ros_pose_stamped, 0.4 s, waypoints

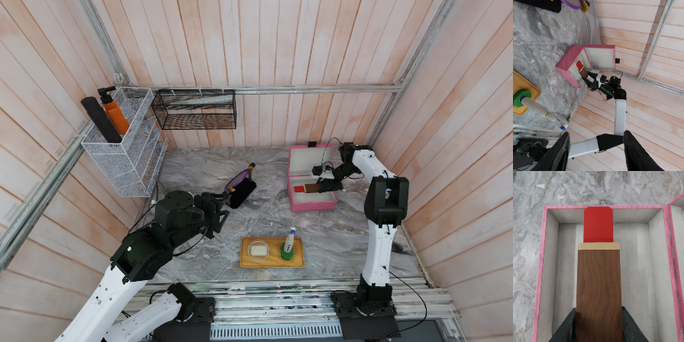R 438 -229 92, -1 57 -82, 100 3 1, 39. L 205 140 355, 69 -57 -45, 47 -13 87, 50. Camera -115 59 895, 63 -1 -78, -3 -100 -1
right_pose: {position: {x: 0.4381, y: -0.2288, z: 0.0920}, orientation: {x: -0.662, y: -0.687, z: -0.214, w: 0.212}}
right_gripper: {position: 0.0385}
left_pose: {position: {x: 0.2054, y: 0.1398, z: 0.3548}, orientation: {x: 0.731, y: 0.439, z: 0.173, w: 0.493}}
left_gripper: {position: 0.0498}

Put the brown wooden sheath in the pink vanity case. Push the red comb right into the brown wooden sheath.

right_pose: {position: {x: 0.4378, y: -0.2295, z: 0.0833}, orientation: {x: -0.663, y: -0.685, z: -0.212, w: 0.215}}
right_gripper: {position: 0.0000}
left_pose: {position: {x: 0.2055, y: 0.1399, z: 0.3548}, orientation: {x: 0.731, y: 0.439, z: 0.173, w: 0.493}}
